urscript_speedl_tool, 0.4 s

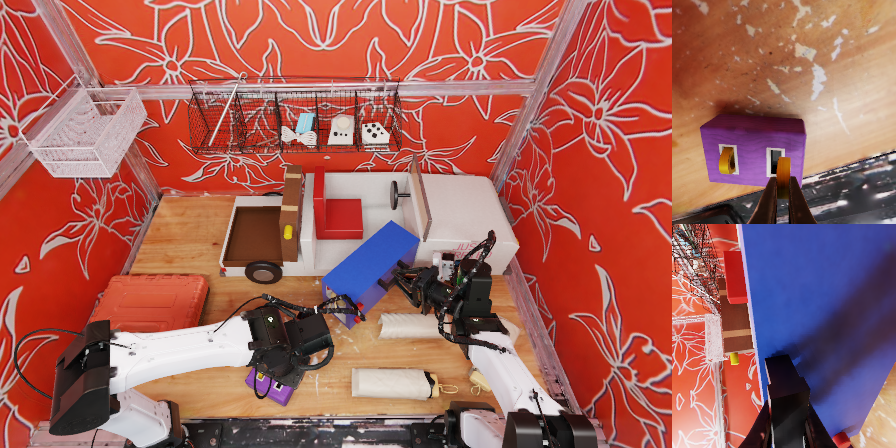R 135 695 429, -73 29 62, 20 96 -20, 21. L -118 783 248, -2 99 12, 91 7 -42, 9. Camera 874, -1 76 65, 100 1 0

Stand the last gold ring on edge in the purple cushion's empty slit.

speedl(in_tool([0.000, 0.000, 0.000, 0.00, 0.00, 0.00]), a=5) # right
rq_move(255) # right
speedl(in_tool([0.000, 0.001, -0.001, 0.00, 0.01, 0.01]), a=5) # left
rq_move(255) # left
